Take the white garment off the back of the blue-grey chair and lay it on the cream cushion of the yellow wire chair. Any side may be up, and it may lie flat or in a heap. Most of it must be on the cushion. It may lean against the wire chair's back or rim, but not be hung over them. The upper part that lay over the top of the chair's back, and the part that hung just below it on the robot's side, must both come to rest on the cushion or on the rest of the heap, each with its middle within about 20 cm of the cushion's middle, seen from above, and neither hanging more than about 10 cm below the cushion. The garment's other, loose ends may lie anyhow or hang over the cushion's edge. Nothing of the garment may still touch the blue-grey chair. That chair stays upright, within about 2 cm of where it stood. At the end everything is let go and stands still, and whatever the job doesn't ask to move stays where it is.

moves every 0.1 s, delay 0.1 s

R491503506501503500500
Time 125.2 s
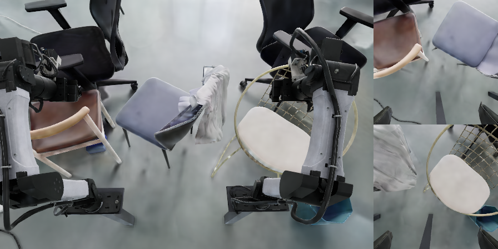C561 R581647360501588547600499500092 L403648361501588548600499501092

R481506511503505499500
R472508517505509499500
R470507517506514499500
R474505515507516499500
R475505516507518499500
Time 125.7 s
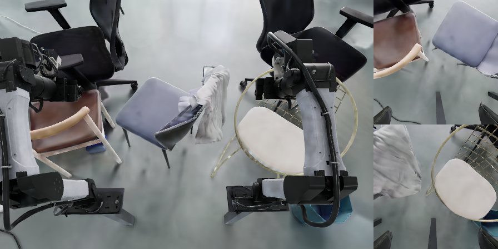C561 R569652366503587550600498498092 L403648361501588548600499501092

R475505518508519499500
R477506519507518499500
R477510521506519498500
R475510523507519498500
R475509522508518498500
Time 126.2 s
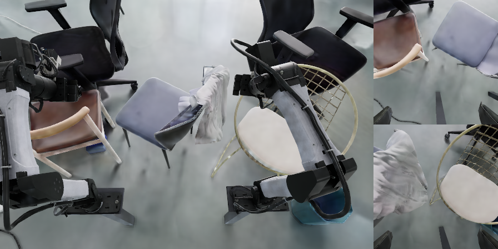C561 R555655373512583555599497484092 L403648361501588548600499501092

R476507522509518498500
R474506523510518499500
R474503524510517499500
R472498526512517500500
R472494527513516500500
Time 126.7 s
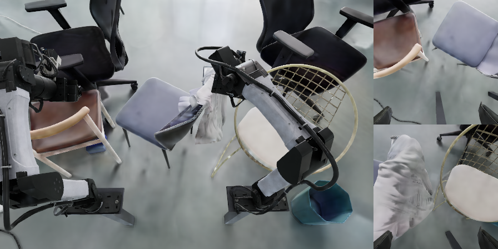C561 R542663380524580555595493469092 L403648361501588548600499501092

R473494525513515500500
R482493518511512500500
R486493515510511500500
R487491514509510501500
R485492514509508501500
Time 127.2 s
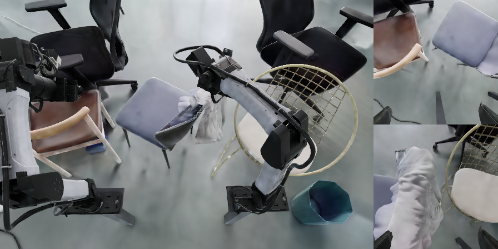C561 R533666387532575558590495457092 L403648361501588548600499501092

R487494512507507500500
R489494511507506500500
R490492510507506500500
R491492509506505500500
R491492509506505500500
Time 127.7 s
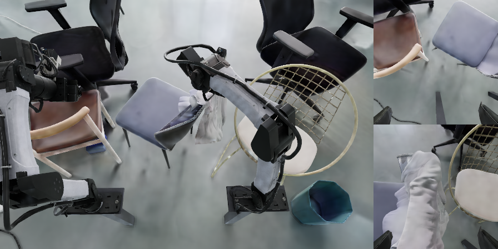C561 R528667390536573558587496451092 L403648361501588548600499501092

R491494509506504500500
R492494508506504500500
R494493507505503500500
R496492506505502500500
R497491505505502500500
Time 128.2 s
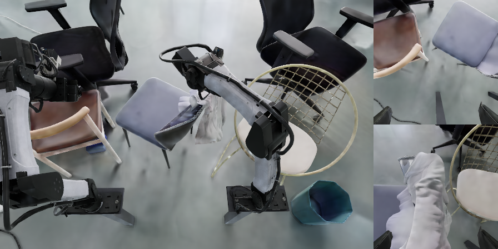C561 R526667391538572558586496448092 L403648361501588548600499501092

R497492504505501500500
R497492504505501500500
R497492504504501500500
R497493504504501500500
R498495504503501500500
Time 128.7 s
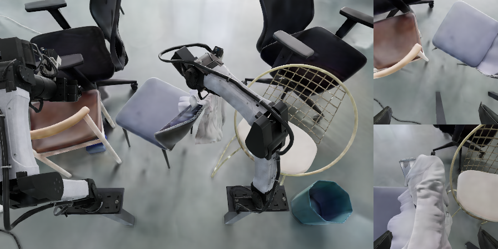C561 R526666392538571559585497448092 L403648361501588548600499501092

R499499502
hold
hold
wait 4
R502509505
R504517511
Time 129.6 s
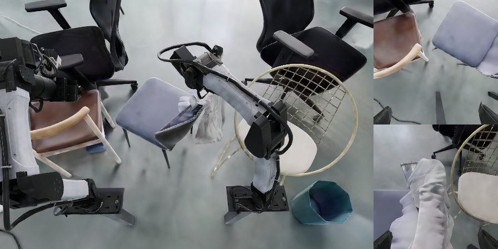C561 R525665393539569561585500447092 L403648361501588548600499501092

R510531515
R515540514494499496500
R519541513493500495500
R516533507493499496500
R513528504493498497500
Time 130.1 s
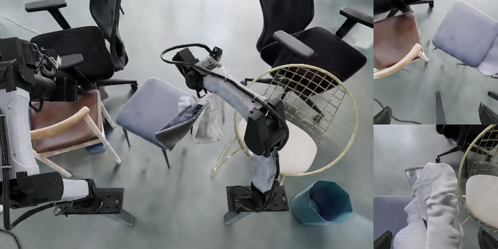C561 R526673400538567564584503446092 L403648361501588548600499501092

R512525504494498498500
R512525504494499498500
R511523501493499498500
R510522500493499498500
R510520500494498499500
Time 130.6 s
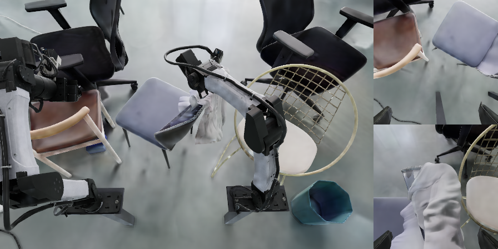C561 R527678403538567564584502447092 L403648361501588548600499501092

R511521501494499499500
R511521500494499498500
R510521500494499498500
R509520499494499498500
R509518498494499499500
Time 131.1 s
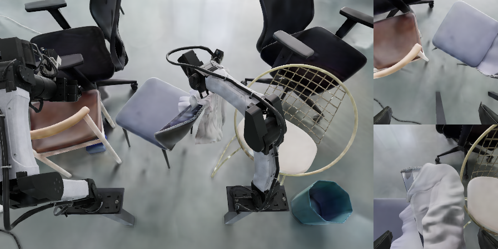C561 R528680405538567564585502447092 L403648361501588548600499501092

R509515497494499499500
R508514496494499499500
R508514496494499499500
R507514496494499499500
R506511496495499499500
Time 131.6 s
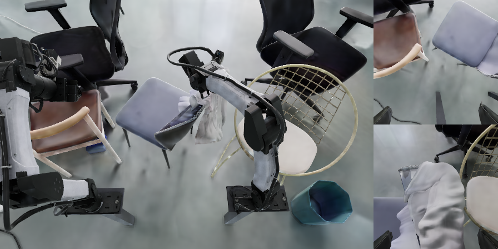C561 R529682406538568563585501447092 L403648361501588548600499501092

R503507497497499500460
R501504498498499500460
R501501499499500500460
R495499500501499502460
R494499500501499503460
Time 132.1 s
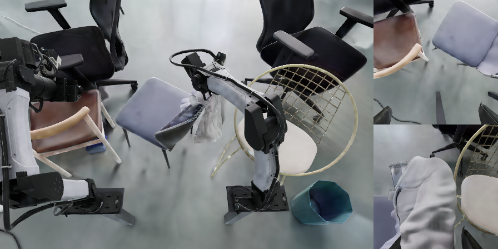C561 R532684405541569560585496447055 L403648361501588548600499501092

R495499500500499502460
R495499500
R496499500
R497499501
R498499501
R498499501
R498499501
R498499501
R498499501
R498499501
R498499501
R498499501
R498499501
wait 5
R499487500501499501490
R500474500501497501490
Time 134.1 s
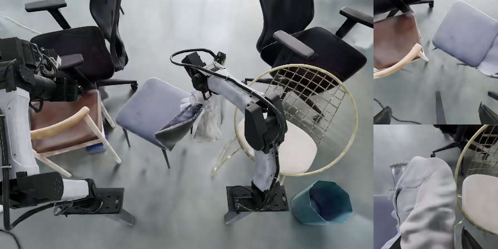C561 R532684405540570560585497447055 L403648361501588548600499501092

R500453499503495501490
R501433499505493501490
R502418497507491502490
R502408496509489503490
R499423495510490504490
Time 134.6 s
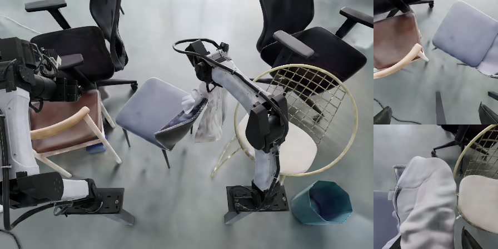C561 R533673405536573558587495451055 L403648361501588548600499501092

R500421490510489504490
R503423484507488503490
R507426482506489502490
R513428483507491500490
R517442484506494499490
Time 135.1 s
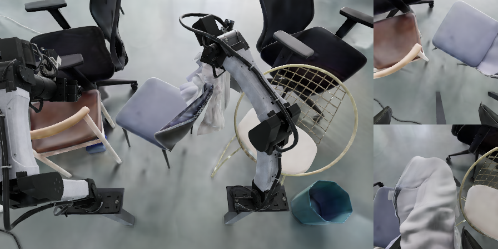C561 R531647403521572566593505465055 L403648361501588548600499501092

R517455488506496497490
R517474493504499496490
R517484495503501495490
R517489496502503495490
R517489496502504495490
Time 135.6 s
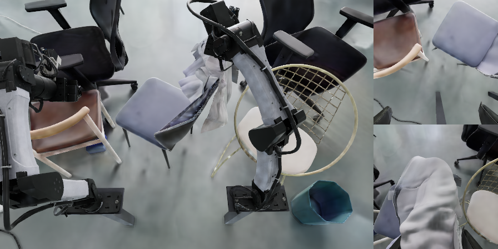C561 R531636400513571570596509473055 L403648361501588548600499501092

R517489497503504495490
R517492499503505494490
R516494499503505494490
R514494499502504495490
R511495498502503496490
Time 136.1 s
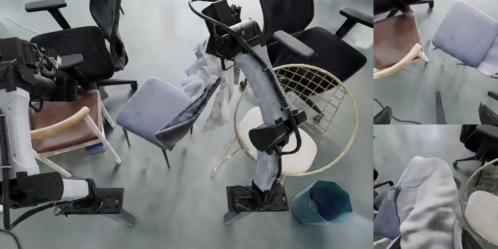C561 R532635400514570570596508472055 L403648361501588548600499501092

R508496498501502497490
R505497497
R502497497
R501497497
R500498498
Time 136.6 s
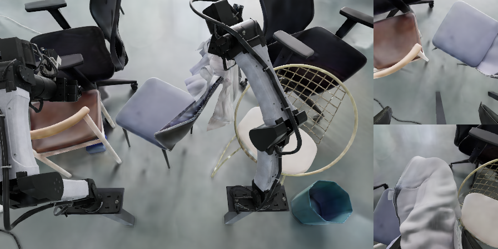C561 R535634400519568570595505470055 L403648361501588548600499501092

hold
hold
hold
hold
hold
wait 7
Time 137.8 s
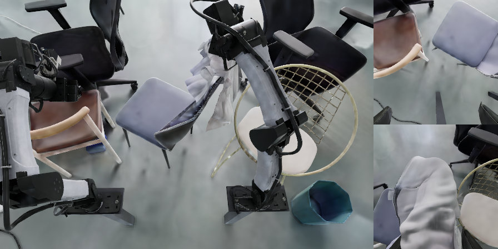C561 R535634399519568570595505470055 L403648361501588548600499501092

hold
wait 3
R512501497500498501490
R525501494500497501490
R539502490498496500490
R543503489497494498490
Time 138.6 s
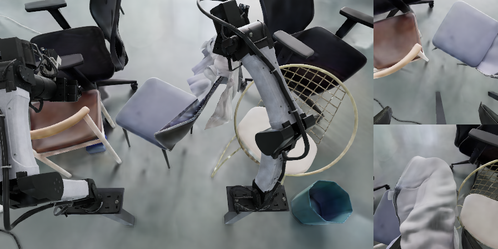C561 R540633398517568572595507471055 L403648361501588548600499501092

R541507491497493498490
R527512495496493498490
R526514495495492498490
R528515496495492498490
R535515494495492498490
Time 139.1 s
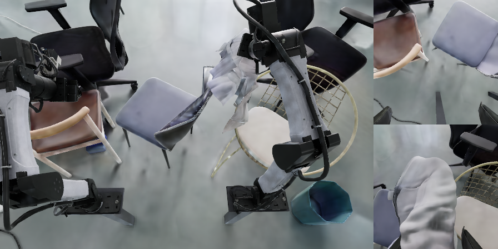C561 R557631395515568572596506474055 L403648361501588548600499501092

R526511495496493498490
R525511495497492499490
R527513496497492499490
R534515494496492499490
R525513496497492499490
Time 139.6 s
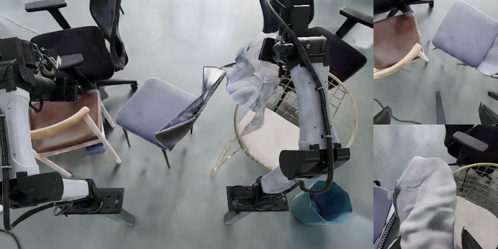C561 R573632391514569571597504477055 L403648361501588548600499501092

R524513496497491500490
R526514496497491500490
R533516495497491500490
R523514497498491500490
R522514498498490501490
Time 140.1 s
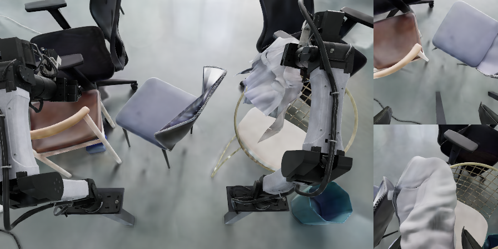C561 R589634388514570570598501479055 L403648361501588548600499501092

R525514497499490502490
R532516496499491501490
R523516499499491501490
R522518500498490502490
R526520500498489503490
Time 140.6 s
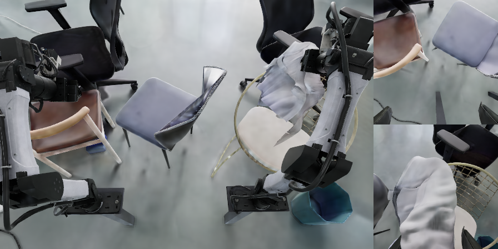C561 R603635384513569571599499483055 L403648361501588548600499501092

R534524500498490503490
R525523503498491503490
R522525503498490504490
R523528502499490504490
R531533501499491504490
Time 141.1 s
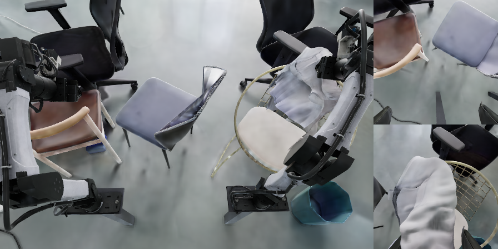C561 R616639381511570571599497488055 L403648361501588548600499501092

R523531503499492504490
R515540504499492505490
R510548505499492506490
R511555502499493506490
R506545501499494506490
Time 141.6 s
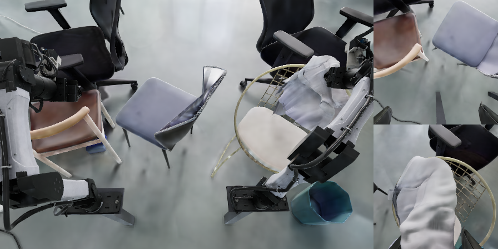C561 R627649380509570571600496492055 L403648361501588548600499501092

R500545501499494506490
R495550502499494506490
R492561499498495507490
R491550497498496507490
R489543497499497506490
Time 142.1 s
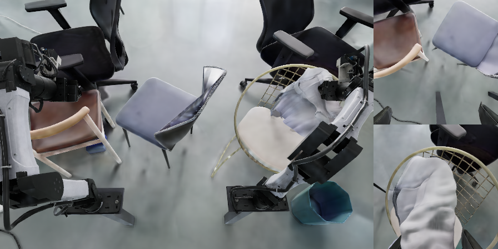C561 R629666380506570571600497495055 L403648361501588548600499501092

R490541500501497504490
R488547499501497505490
R487541498500497506490
R485542498500496506490
R484547498500496506490
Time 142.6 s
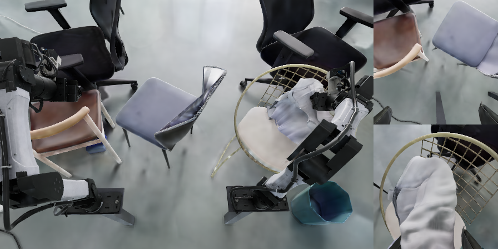C561 R629679380506570571600495496055 L403648361501588548600499501092

R483554498499496507490
R483547497498497508490
R483550498498497508490
R483557499498497508490
R480566498496496509490
